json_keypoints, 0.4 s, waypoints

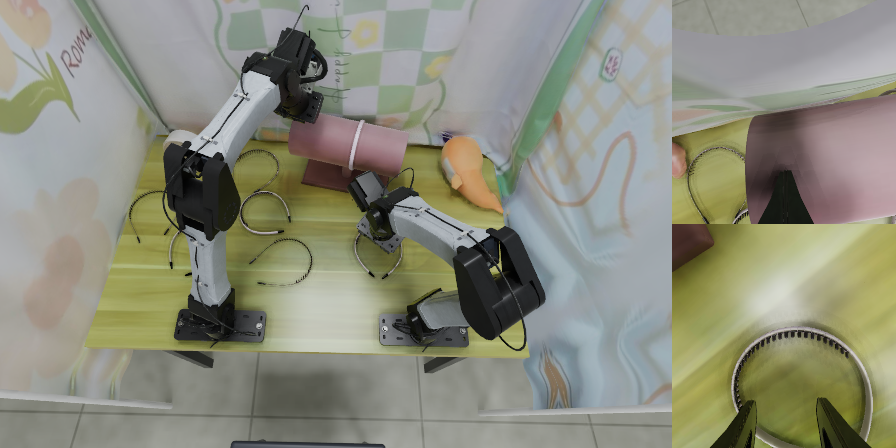R 218 -137 55, 27 -9 -96, -60 -80 -9, 42. L 457 51 214, 47 -17 -87, -35 -94 0, 0. Camera -185 -21 885, 46 0 -89, 2 -100 2
{"right": {"points": [185.8, -125.3, 169.8, 236.3, -112.0, 57.4, 199.6, -161.2, 52.0]}, "left": {"points": [401.2, 72.2, 318.1, 453.7, 42.1, 214.0, 460.7, 60.8, 214.1]}}

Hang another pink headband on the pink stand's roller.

{"right": {"points": [216.5, -98.1, 178.9, 271.2, -93.4, 67.9, 220.9, -127.7, 58.7]}, "left": {"points": [401.6, 69.4, 294.1, 445.2, 41.9, 185.3, 452.5, 60.5, 185.3]}}
